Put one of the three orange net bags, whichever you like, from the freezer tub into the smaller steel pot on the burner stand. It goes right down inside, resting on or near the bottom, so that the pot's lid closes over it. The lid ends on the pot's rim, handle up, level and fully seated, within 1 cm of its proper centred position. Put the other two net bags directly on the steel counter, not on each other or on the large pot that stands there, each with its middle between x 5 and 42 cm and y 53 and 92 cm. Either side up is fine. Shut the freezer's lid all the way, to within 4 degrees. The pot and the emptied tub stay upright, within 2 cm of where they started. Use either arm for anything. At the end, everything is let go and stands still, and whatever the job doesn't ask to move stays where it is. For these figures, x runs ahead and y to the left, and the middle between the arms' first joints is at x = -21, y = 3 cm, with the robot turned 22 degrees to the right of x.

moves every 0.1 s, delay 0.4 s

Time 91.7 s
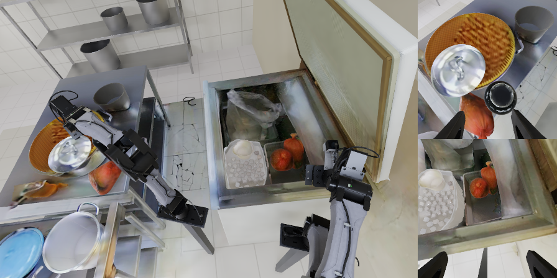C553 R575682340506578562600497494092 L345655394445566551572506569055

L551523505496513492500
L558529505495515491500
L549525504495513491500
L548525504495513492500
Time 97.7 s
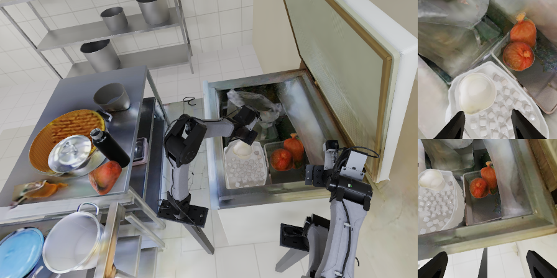C553 R575682340506578562600497494092 L521716408533585541574504433055

L530544492494507502500
L535547493495508502500
L528545490494508503500
L527547488493508503500
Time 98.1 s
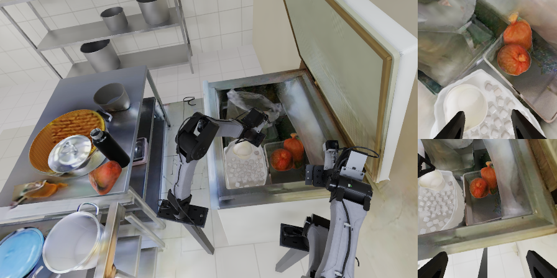C553 R575682340506578562600497494092 L531724409534585539571504429055

L528547489493508503500
L531551489493509503500
L524550484492508504500
L519550482492508505500
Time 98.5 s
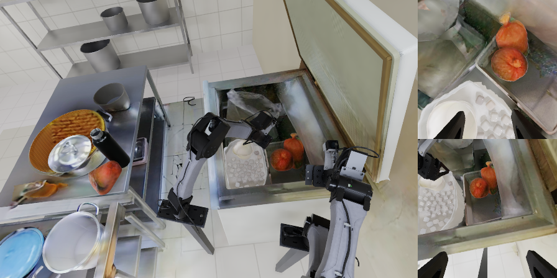C553 R575682340506578562600497494092 L540731411536585538567505426055

L515546483492507505500
L513544483492507505500
L508545481491506506500
L504545479491506507500
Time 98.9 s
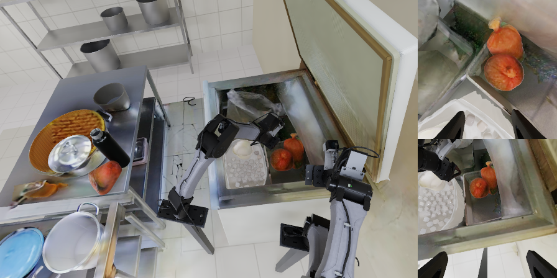C553 R575682340506578562600497494092 L550737413539585536563504423055

L501544478490505507500
L499544477490505507500
L498543477490505507500
L497544477490505508500
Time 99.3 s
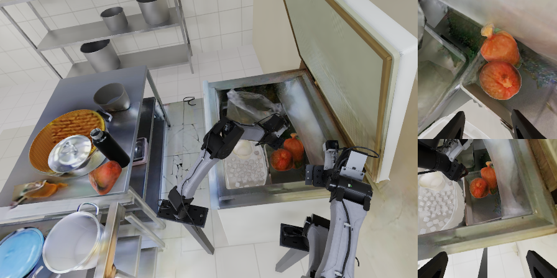C553 R575682340506578562600497494092 L557741414541584536560505420055

L497544476490505508500
L496543476490504508500
L493541476490504508500
L491539476490503508500
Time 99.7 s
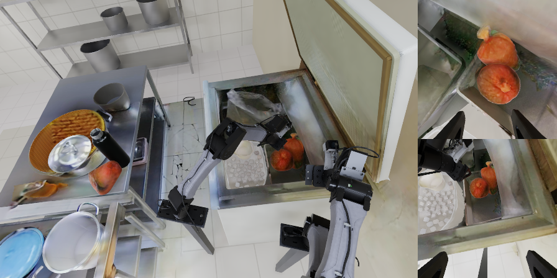C553 R575682340506578562600497494092 L559743415542584535559505419055

L490538477490503507500
L490538477490503507500
L491538477490503507500
L490538477490503507500
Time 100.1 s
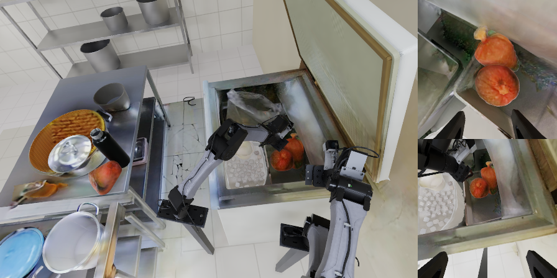C553 R575682340506578562600497494092 L561744414542584535558505419055

L490538477490503507500
L490538477490503507500
L490538477490503507500
L490538477490503507500
L491534479491503507500
L493523485494502505500
L497509493497501502500
hold
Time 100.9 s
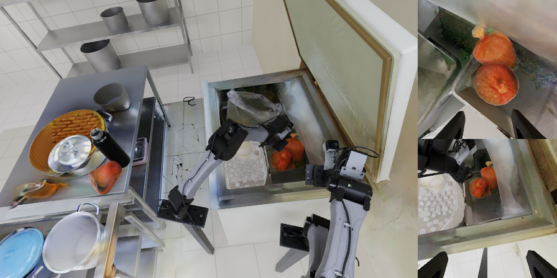C553 R575682340506578562600497494092 L560748412541586531557503418055

hold
hold
hold
hold
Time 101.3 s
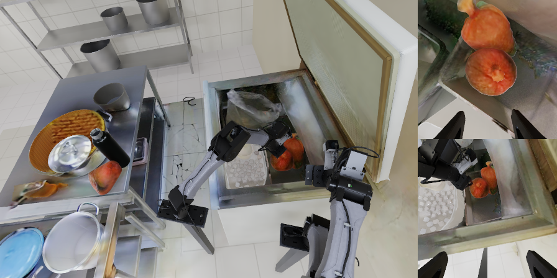C553 R575682340506578562600497494092 L558754408537589526555501417055

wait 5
L507512502
L513525504
L513529504
L512539500499501502500
L513542499
L513531500
L511530499
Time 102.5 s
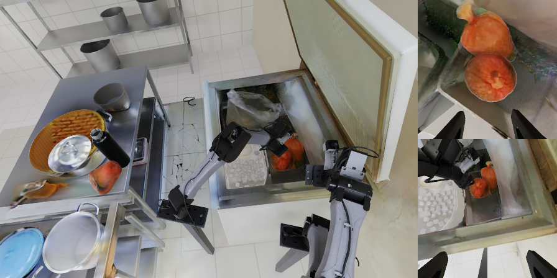C553 R575682340506578562600497494092 L561756410539588527555501417055

L510531499
L514533502
L511538499
L503531496498499504500
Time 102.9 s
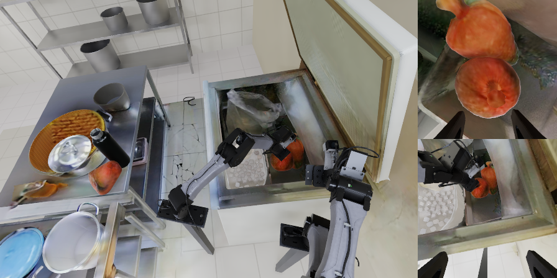C553 R575682340506578562600497494092 L566767411539588526554501416055

L496521494498499504500
L493511494498499504460
L493511494498499504460
L495511491497500503463
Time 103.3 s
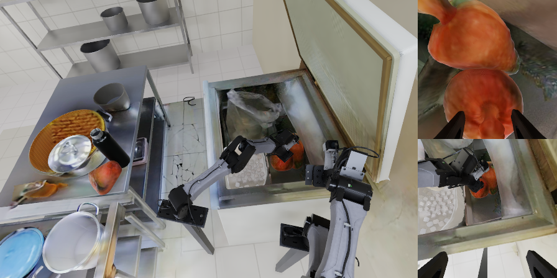C553 R575682340506578562600497494092 L572776413541587526553501415055

L493512492497499503480
L493512492497499503483
L493512493497499503483
L493512493497499503483
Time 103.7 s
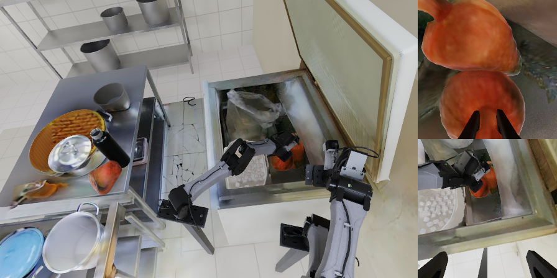C553 R575682340506578562600497494092 L572776414540587527553502415020

L501500498500499500490
L509488503502500497490
L518473509506501493490
L528458515509501489490
L527459515509501489490
L527459515509501489490
L527460515509501489490
L527460515509501489490
L527459515509501489490
L527459515509501489490
L527460515509501489490
L527460515508501489490
L527459515508501489490
L527459515509501489490
L527460515509501489490
L527460515509501489490
L527460515509501488490
L527460515509501488490
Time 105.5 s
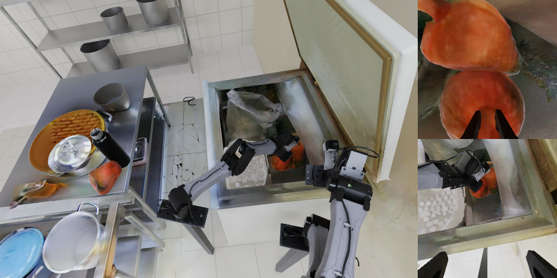C553 R575682340506578562600497494092 L572776413540588527553502415018

L527460515509501488490
L527460515509501488490
L527460515509501489490
L526460515508501489490
L526449515508500489490
L525438515508500489490
L522422514508500489490
L522423514508500489490
L527424518509500487490
L533426523511499485490
L534427524512499485490
L533428524512499485490
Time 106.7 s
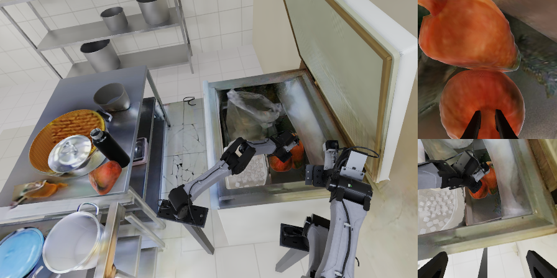C553 R575682340506578562600497494092 L570775411538589525552502415018

L533428524512499485490
L533427525512499485490
L534427526512499484490
L534427526512499484490
L534427526512499484490
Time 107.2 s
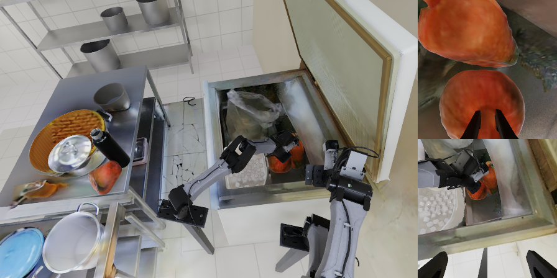C553 R575682340506578562600497494092 L569775410537590523551501414018

L534426526512499484490
L534427527512499484490
L534428526512499485490
L500500500500500500490
L500500500
hold
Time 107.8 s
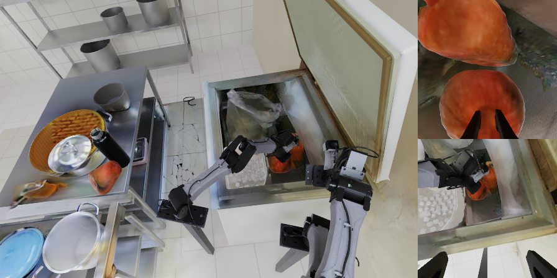C553 R575682340506578562600497494092 L570773410537590524551501414018

L502497502
L505495504
L506495505503500497490
L506495505503500497490
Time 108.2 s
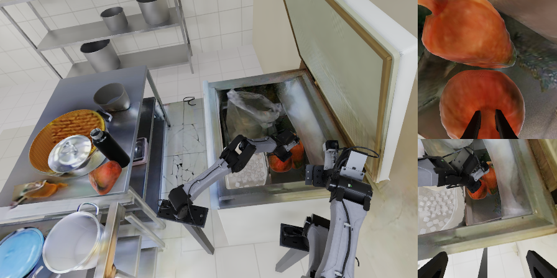C553 R575682340506578562600497494092 L570773410537590523551501414018

L506485505503500496490
L506476505504500495490
L506464505505499494490
L506448508505499494490
L506431512506497494490
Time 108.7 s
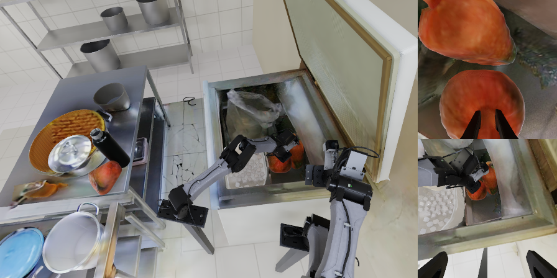C553 R575682340506578562600497494092 L569773409536590522551500414018

L507421515507496493490
L507429519507495493490
L507423519507494492490
L506417519507493491490
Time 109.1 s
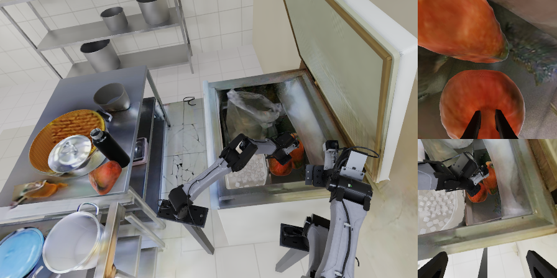C553 R575682340506578562600497494092 L569773405538590520549499413018

L505427517507493492490
L503417517507494492490
L505428519508494492490
L500419516507494492490
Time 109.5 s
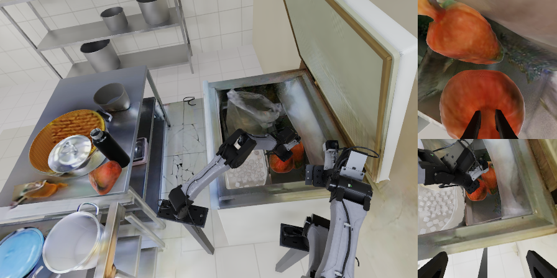C553 R575682340506578562600497494092 L568761404539590520549498413018

L501431516507494493490
L496421514507495493490
L493410513507495493490
L493420513507495494490
